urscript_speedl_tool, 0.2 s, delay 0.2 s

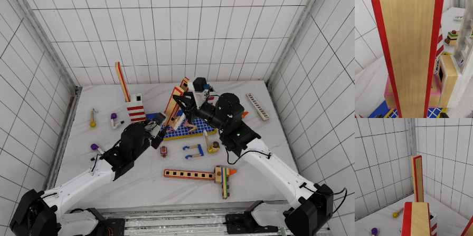R 1 538 444, -81 1 58, 58 7 81, 15. L -62 698 434, 50 32 81, 77 26 -58, 45. Camera 933, 0 83 55, 100 0 0

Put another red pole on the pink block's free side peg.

speedl(in_tool([0.000, 0.001, 0.002, 0.00, 0.00, 0.00]), a=5) # right
rq_move(255) # right
speedl(in_tool([-0.001, 0.000, 0.024, 0.01, 0.02, 0.02]), a=5) # left
rq_move(134) # left
